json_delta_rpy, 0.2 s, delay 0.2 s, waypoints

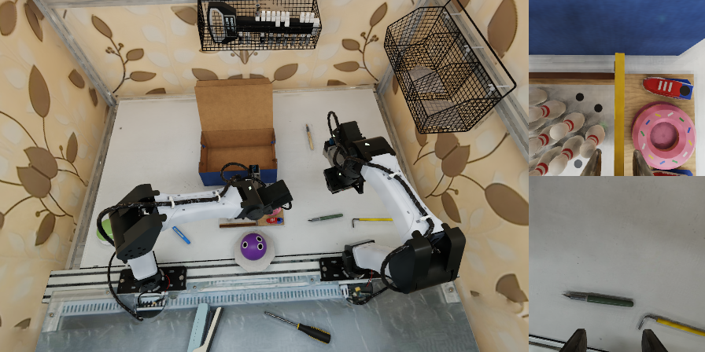R 219 -263 144, 16 5 -99, 26 -96 0, 40. L 211 -17 77, 50 0 -87, -1 -100 0, 24. Camera -141 -33 889, 48 -2 -88, -6 -100 -1

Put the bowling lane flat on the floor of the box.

{"right": {"position": {"x": 0.4, "y": 1.0, "z": -0.3}, "rotation": {"roll": 0.1, "pitch": -0.5, "yaw": -0.2}, "grip": 0.44}, "left": {"position": {"x": -0.3, "y": -1.0, "z": 0.1}, "rotation": {"roll": -0.2, "pitch": 0.3, "yaw": -0.1}, "grip": 0.18}}
